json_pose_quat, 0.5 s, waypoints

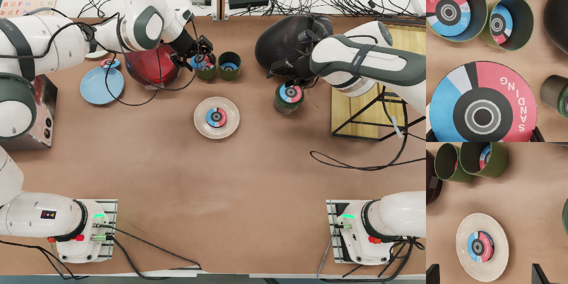R 457 -188 253, 15 55 -82, -7 -82 -57, 89. L 541 76 233, -7 -48 -87, 16 -87 47, 88. Camera -37 23 1038, 32 1 -95, 0 -100 -2
{"right": {"position": [0.457, -0.188, 0.253], "rotation": [0.293, -0.952, 0.059, -0.063], "gripper": 0.089}, "left": {"position": [0.541, 0.076, 0.233], "rotation": [0.247, 0.965, 0.067, -0.053], "gripper": 0.088}}

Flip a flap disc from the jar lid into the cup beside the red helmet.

{"right": {"position": [0.464, -0.246, 0.175], "rotation": [0.107, -0.981, 0.161, -0.028]}, "left": {"position": [0.577, 0.070, 0.143], "rotation": [0.049, 0.999, 0.021, -0.006], "gripper": 0.071}}
